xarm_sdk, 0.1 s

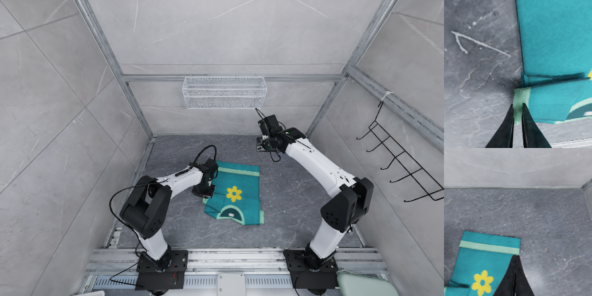R 444 -146 228, 59 -4 -80, -2 -100 3, 0. L 268 148 33, 0 -2 -100, -26 -96 1, 11. Camera -47 64 799, 64 0 -77, 0 -100 0
right.set_servo_cartesian([444.3, -146.3, 227.9, 177.6, -36.5, 0.0])
right.set_gripper_position(0)
left.set_servo_cartesian([268.3, 147.8, 33.3, 179.2, -0.3, -15.3])
left.set_gripper_position(103)

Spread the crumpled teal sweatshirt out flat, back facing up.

right.set_servo_cartesian([444.3, -146.3, 227.7, 177.6, -36.4, 0.0])
left.set_servo_cartesian([265.8, 150.7, 89.8, 180.0, 0.4, -14.8])
left.set_gripper_position(0)
